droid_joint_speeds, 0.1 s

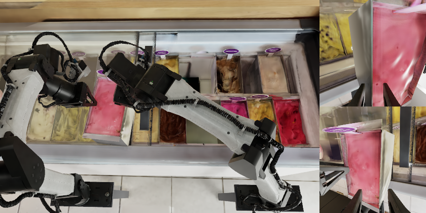R joints 58 124 129 -66 -1 67, 269 139 236, 23 41 -88, -10 -89 -44, 39. L joints 7 93 76 -76 26 13, 278 271 177, 0 -43 -90, -9 -90 43, 27. Camera 1 3 891, 35 5 -94, 2 -100 -5

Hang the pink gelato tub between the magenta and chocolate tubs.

[0.00, -0.08, -0.17, 0.12, -0.02, 0.00, 0.58, 0.00, 0.00, 0.00, 0.00, 0.00, 0.00, 0.71]
